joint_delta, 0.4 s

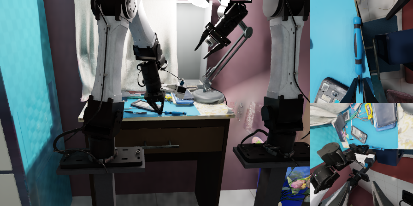R joints 5 103 99 -82 -40 22, 330 -90 234, 0 65 -76, -27 -73 -63, 41. L joints -24 107 62 -35 11 77, 311 59 17, 8 -24 -97, -97 19 -13, 13. Camera -531 137 380, 93 -7 -37, -7 -100 1

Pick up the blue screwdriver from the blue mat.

R500500500500500500499 L498504499504497500487
